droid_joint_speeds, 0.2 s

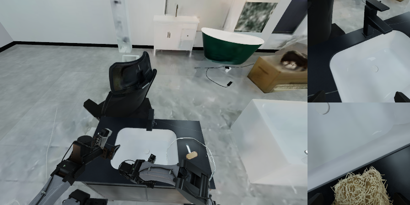R joints 71 113 78 -56 20 97, 161 2 25, 30 -15 -94, -43 -90 1, 91. L joints -16 45 37 -23 13 7, 268 200 200, 74 -43 -51, -50 -87 0, 91. Camera -72 -36 876, 70 2 -71, 4 -100 1

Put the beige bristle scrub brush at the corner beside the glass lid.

[0.00, -0.01, -0.03, 0.02, 0.00, 0.00, 0.47, 0.00, 0.00, 0.00, 0.00, 0.00, 0.00, 0.00]
